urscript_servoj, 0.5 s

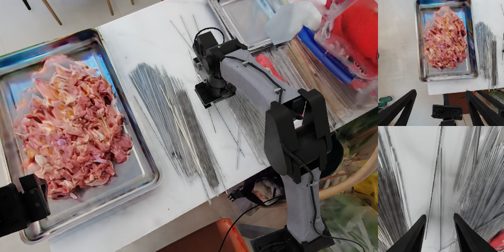R joints 8 132 107 -62 1 -1, 451 -171 20, 4 -1 -100, 14 -99 2, 54. L joints 13 77 98 -84 6 10, 276 278 306, 46 1 -89, 2 -100 0, 92. Camera 154 12 751, 31 -11 -94, -32 -95 1
servoj([0.1320, 2.3049, 1.8691, -1.0845, 0.0253, -0.0159]) # right
rq_move(106) # right
servoj([0.2243, 1.3416, 1.7113, -1.4624, 0.1007, 0.1786]) # left
rq_move(0) # left

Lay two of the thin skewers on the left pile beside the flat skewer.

servoj([0.1313, 2.3467, 1.8684, -1.0825, 0.0232, -0.0165]) # right
rq_move(120) # right
